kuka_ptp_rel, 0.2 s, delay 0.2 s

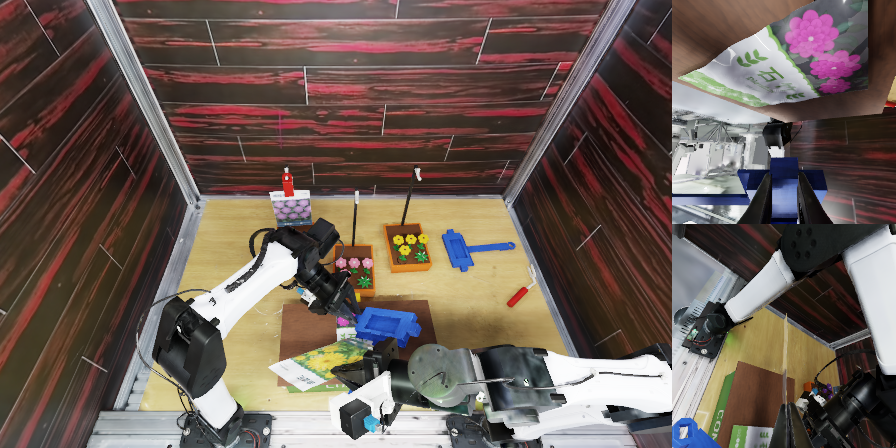R joints 90 66 75 -36 14 -38, 34 49 362, 24 87 -43, 76 11 64, 2. L joints -36 97 85 -72 48 -99, 195 16 209, -37 -65 -67, 88 -48 -2, 20. Camera -116 53 914, 63 0 -78, 0 -100 0

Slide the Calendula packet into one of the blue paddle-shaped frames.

R: PTP_REL {A1 0.19, A2 -1.48, A3 -2.50, A4 0.66, A5 -0.11, A6 -0.09}
R: GRIP(0.0)
L: PTP_REL {A1 0.00, A2 0.00, A3 0.00, A4 0.00, A5 -0.08, A6 0.00}
L: GRIP(7.8)
